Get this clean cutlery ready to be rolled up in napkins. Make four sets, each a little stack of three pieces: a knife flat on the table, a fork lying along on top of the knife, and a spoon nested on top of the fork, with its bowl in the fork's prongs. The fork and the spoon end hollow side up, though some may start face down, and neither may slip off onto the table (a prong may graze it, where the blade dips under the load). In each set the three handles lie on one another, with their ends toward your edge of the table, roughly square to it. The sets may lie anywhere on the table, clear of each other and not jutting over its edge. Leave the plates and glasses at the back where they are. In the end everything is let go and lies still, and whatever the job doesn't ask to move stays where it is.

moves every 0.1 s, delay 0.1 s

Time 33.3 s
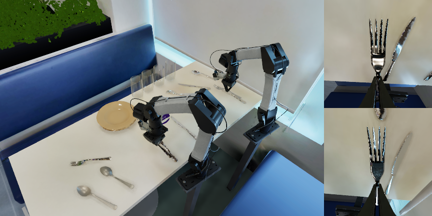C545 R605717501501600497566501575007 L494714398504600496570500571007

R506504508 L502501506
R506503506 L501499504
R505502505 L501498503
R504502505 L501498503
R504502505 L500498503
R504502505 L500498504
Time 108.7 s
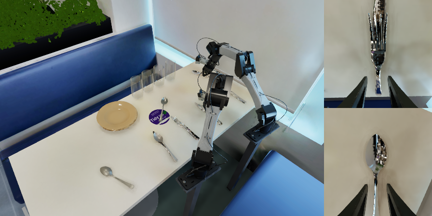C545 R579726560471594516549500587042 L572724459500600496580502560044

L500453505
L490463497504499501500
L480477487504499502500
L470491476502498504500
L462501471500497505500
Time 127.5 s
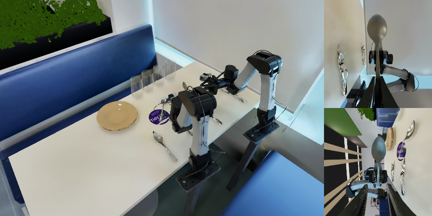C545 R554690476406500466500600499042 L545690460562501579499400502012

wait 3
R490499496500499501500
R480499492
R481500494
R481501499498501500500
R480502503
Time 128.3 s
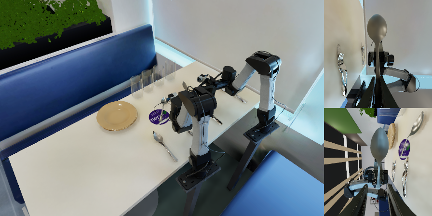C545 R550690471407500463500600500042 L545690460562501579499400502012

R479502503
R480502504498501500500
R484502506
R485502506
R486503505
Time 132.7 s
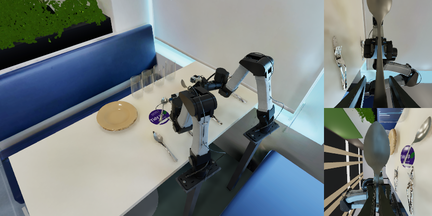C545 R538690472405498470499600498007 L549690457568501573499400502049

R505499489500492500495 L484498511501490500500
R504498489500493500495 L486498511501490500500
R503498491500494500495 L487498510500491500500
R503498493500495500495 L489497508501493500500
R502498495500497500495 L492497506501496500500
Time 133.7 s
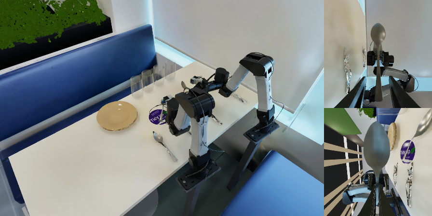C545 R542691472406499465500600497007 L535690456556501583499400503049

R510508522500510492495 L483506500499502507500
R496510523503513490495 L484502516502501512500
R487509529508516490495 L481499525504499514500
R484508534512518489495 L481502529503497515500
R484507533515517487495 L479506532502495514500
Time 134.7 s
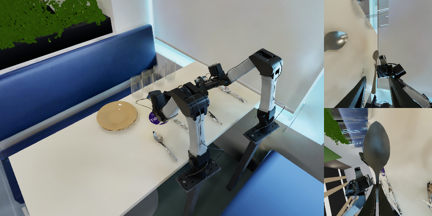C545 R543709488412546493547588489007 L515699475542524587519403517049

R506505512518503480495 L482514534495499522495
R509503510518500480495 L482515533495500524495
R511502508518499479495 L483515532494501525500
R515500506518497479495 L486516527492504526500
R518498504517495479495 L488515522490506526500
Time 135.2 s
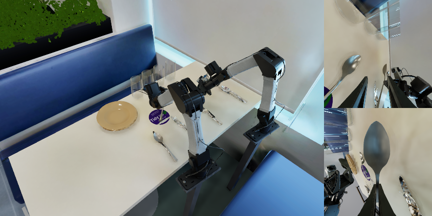C545 R550715488431573499573569496007 L506705487532546583541414531043

R521495503516493479495 L490514519490509526500
R522494503515492480495 L491513517490510526500
R523492501515491480495 L493512514490512525500
R524491500514490480495 L495512510489513524500
R526488499513489479495 L496510507489515523500
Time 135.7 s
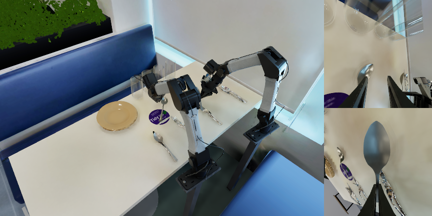C545 R562716484457590498590543509007 L500711491523568569565436541043

R527486500512488479495 L498508504488516522500
R523485501512488483495 L499507501488517521500
R518485503511489486495 L500506500488518520500
R517487502510490488495 L501506497487519518500
R516488501509490488495 L502505496487519517500
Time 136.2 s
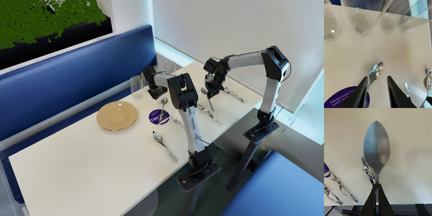C545 R573713481480598499596519522007 L498712489517586549584462538043

R516489499508490488495 L503504494487520516500
R515490498507490488495 L503502493487521515500
R510494498507491490495 L504501491487522514500
R506497498507491493495 L504499489487523513500
R502500498506493495495 L505498487487523511500
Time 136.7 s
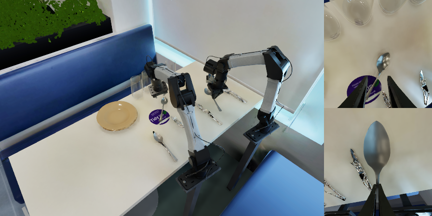C545 R578712479494600500594506533007 L498711483510596527596483523043

R501502498505494496495 L506497487487523510500
R502504496504495497495 L506498487486524510500
R502506495503496497495 L507500486486524509500
R502508495503496497495 L508510489487523508500
R502510494503496496495 L509519490488521507500
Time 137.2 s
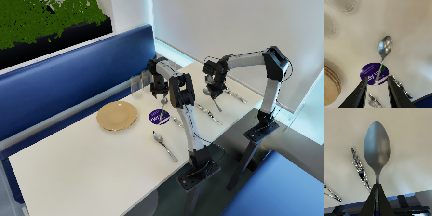C545 R577713478494600502593504537007 L498709476503600507600497499043

R504509495502497496495 L511528495491516505500
R505508496502498496495 L512531497494511502500
R506508497502498496495 L513533497495507500500
R506508497502498496495 L512528497496505498500
R505507497502498496495 L512524497496504498500
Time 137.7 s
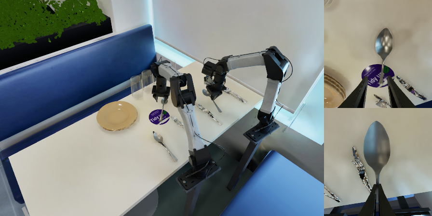C545 R577713478495600503592504538007 L499717475498600502599502487043

R505507497502498497495 L512522497497503498500
R504505498501499497495 L512522497497503497500
R503503499 L512521497496503497500
L511519498497502497500
L511521498497502498500
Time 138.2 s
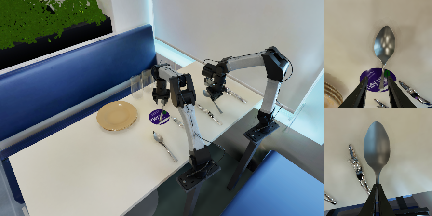C545 R578715477497600505592501540007 L499721476498600501599503487043

L512521497497502497500
L512518496497502497500
L512515497497502497500
L512512497497502497500
L511511497497502498500
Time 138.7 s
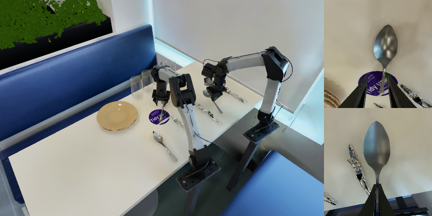C545 R578715477497600505592500540007 L499723475498600501599503487043

L511511497497502498500
L511512497497502497500
L510510498497502498500
L506507499
L503503499
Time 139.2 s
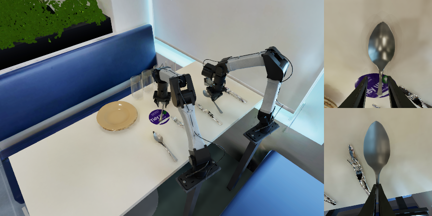C545 R578715477497600505592500540007 L501726475499600499599501485043

hold
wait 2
R493503487500495500495
R486505474500490500495
R481506467500487500495
R485502480501492501495
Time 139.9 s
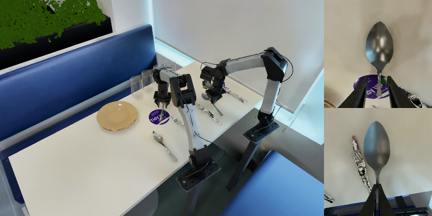C545 R575716469499600503587499550007 L502726475499600498599501485043

R489504485502494501495
R492506486502495501495
R493507484501495501495
R494506487501496501495
R494503492502498501495
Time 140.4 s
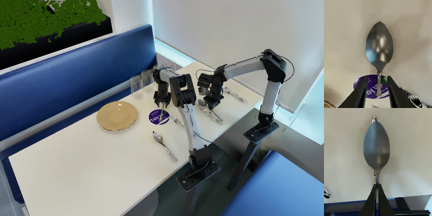C545 R572719461499600503581499558007 L502726475499600498599501484043

R497504496
R499505500
R502506502
R501505502
R501505502
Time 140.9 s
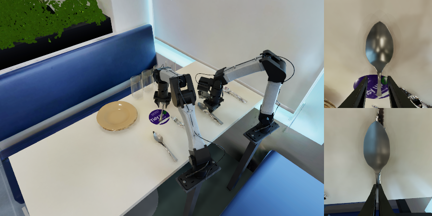C545 R573722459499600503581499559007 L502726475499600498599501484043

R501505502
R500502503
R501501502
R501501502
R501501502
R500501502
R501501502
R500500502
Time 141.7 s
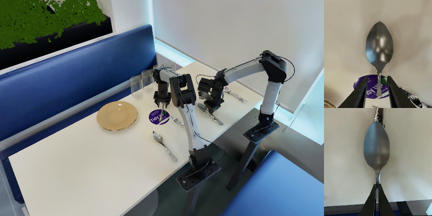C545 R573723459498600504581499559007 L502726475499600498599501484043

R500500502
R500501502
R500501502
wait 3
L500499500500500499460
L501499499500500499460
L501499500500500500482
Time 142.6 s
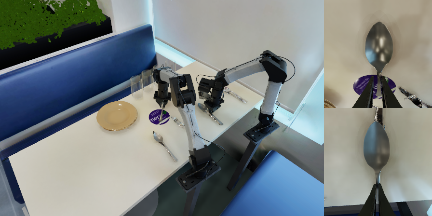C545 R573723459498600504581499559007 L502726475499600498599500484006

L500499500500500500494
L500499500500500500494
L500499500500500500494
L500487500
L500474500
R502501502 L499461504
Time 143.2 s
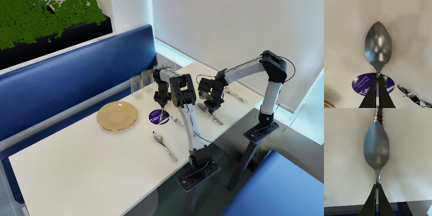C545 R573723459498600504581499559007 L503724473501600495599498484006

R502501504 L498453507505499502494
R502501503 L501460497505491502494
R502501502 L504466486505483502494
R502501502 L506471476504476502494
R502501502 L506473474505473503494
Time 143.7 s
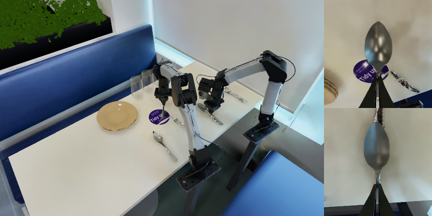C545 R573723459497600505581499559007 L504715468501600493600498495006

R502501502500500499540 L506478474506471503494
R502501502500500499540 L505482472505470502494
R501500502499500499523 L504484471504469502494
R499498502 L502484471504469502494
R498484501499500501500 L502485471504469502494
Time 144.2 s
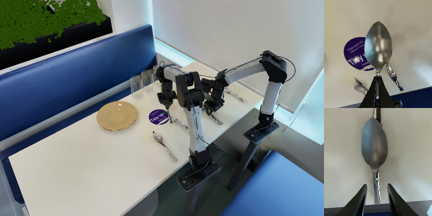C545 R573724460498600505581498559045 L508713456502600494596500527006

R498470500 L502485471504469503494
R495456506502499504500 L502486474504470503494
R490446513505498509500 L501487477505472503494
R491447515506498511500 L499488481505476503494
R499457522507497511494 L500488478504475502494
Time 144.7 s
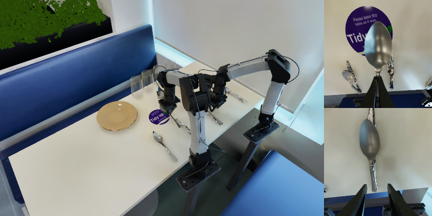C545 R576712460500600505581497559045 L511711445502600494583502556006

R507466527508496511494 L501489475504473502494
R506475522507496508500 L500490482504479503494
R510481519506494506495 L500491484504480503494
R511487517506494505495 L501494485504482503494
R513489518506494506500 L502495483503482503494
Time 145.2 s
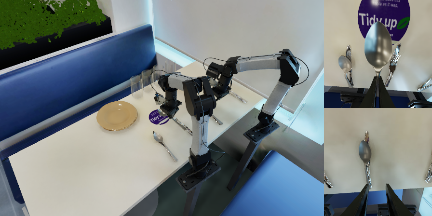C545 R580705469492599512580500560036 L513711437502600495567502574006

R508490513505494505500 L499494488503485503494
R507491510504495504495 L500497495504490503494
R505492509503495504495 L500500499504494503494
R506491508503496504500 L502502499503497502494
R504491507503496504500 L503501500503499502494
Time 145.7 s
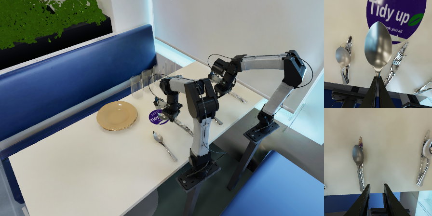C545 R584704475489598516578499562031 L514713434502600495559503581006

R503492506503497505500 L503501501503499502494
R502492506503497505500 L504501501503500502494
R503492505502497504500 L505502501503500502494
R501492503502497504500 L504501501502500502494
R499493501501497504500 L503498501502499502494
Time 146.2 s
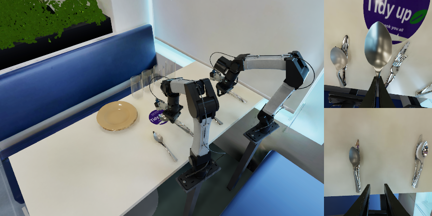C545 R586703477487597518577498563031 L515715434502600496560502580006

R498494499501498504500 L501496501502499502494
R497494499501498504500 L500496501502499502494
R497494499501498504500 L500496501502499502494
R497494498501498504500 L500496501502499502494
R498495499500499503500 L500497500502499502494
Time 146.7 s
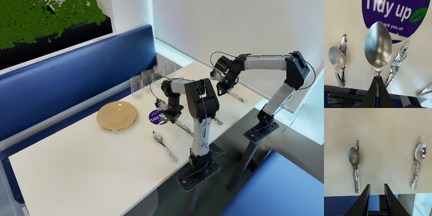C545 R586702478485597520576499565031 L516715434502600496560502580006

R499497499 L500496500502499502494
L500496500
L499498500
hold
hold
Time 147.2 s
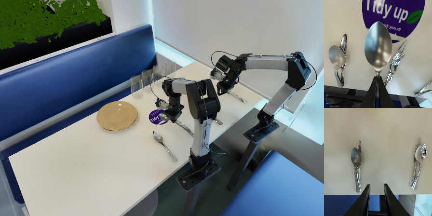C545 R586701477483597519576500565031 L516714435501600498559501581006

hold
hold
L513502504500506501494
L528505507499511501494
L536506509499514501494
L524504506499509501494
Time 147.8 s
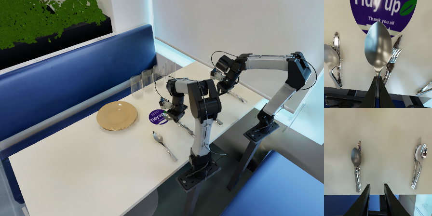C545 R586701477483597519576500565031 L524716437501600498567501574006

L517506502499506501494
L515508500498505502494
L518509499498506502494
L515508499498505501494
L510507498498504501494
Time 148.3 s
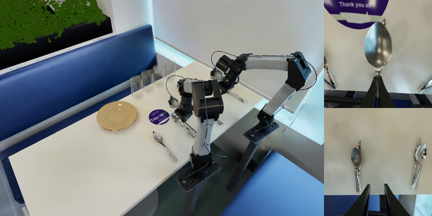C545 R586701477483597519576500565031 L532718437499600497574502567006

L505508497
L502510496498501501494
L500511495497500501494
L500509496497500501494
L500510496
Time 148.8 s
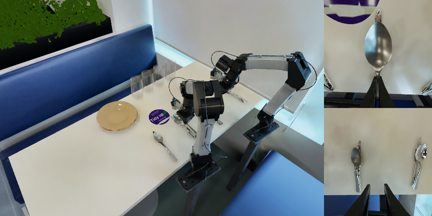C545 R586701477483597519576500565031 L533720436499600497575503566006

L500511495497500500494
L500510495497500500494
L500508496497500500494
L500506498
L500506498
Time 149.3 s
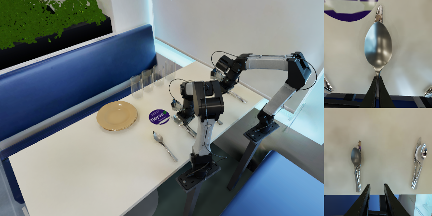C545 R586701477483597519576500565031 L533721436499600497575503566006

L500506498
L500506498
L500506498
L500504498
L500502499
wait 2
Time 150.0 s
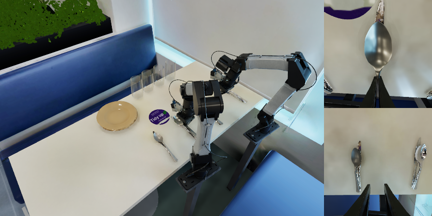C545 R586701477483597519576500565031 L533723435499600495575504566006

L500500500499500500539
L500500500500500500539
L500500501500500500524
hold
hold
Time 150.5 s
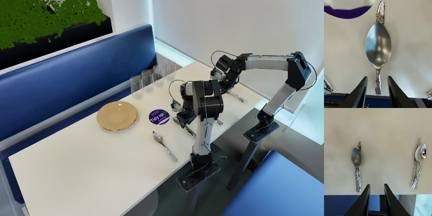C545 R586701477483597519576500565031 L533723435499600494575505566044

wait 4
L500488501
L500478501
L500461504
L500448506504500500500
L496446510508505500491
L493452512510511499491
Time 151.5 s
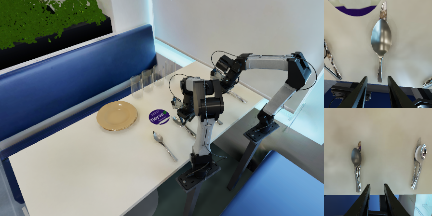C545 R586701477483597519576500565031 L533711434499600491576507565040

L492465508508514499490
L492474505507514498494
L493482503506510498500
L496486503505506498500
L498488502505504499500
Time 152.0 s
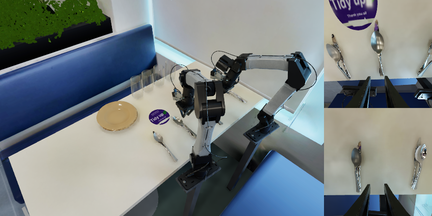C545 R586701477483597519576500565031 L531704436498600495584504554030

L498488502504502499500
L498489502504501499500
L499489502504501499500
L499491502504500499500
L499494501
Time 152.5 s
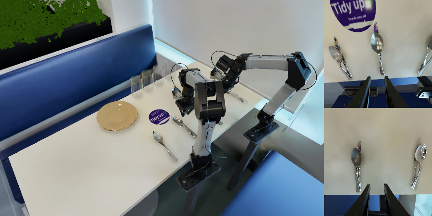C545 R586701477483597519576500565031 L531702437498600498585503553030

L500497500
hold
hold
hold
hold
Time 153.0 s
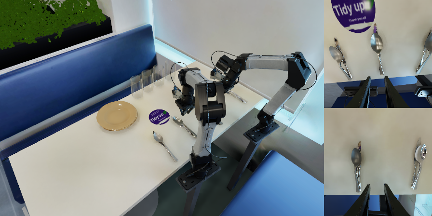C545 R586701477483597519576500565031 L531701437499600499585501553030

hold
hold
hold
hold
hold
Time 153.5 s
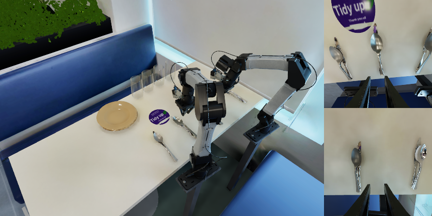C545 R586701477483597519576500565031 L531701437499600499585501553030

hold
hold
hold
hold
hold
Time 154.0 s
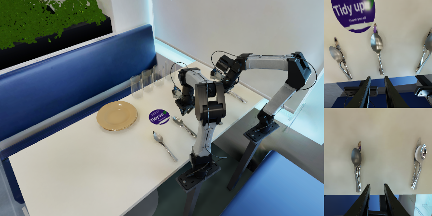C545 R586701477483597519576500565031 L531701437499600499585501553030

done
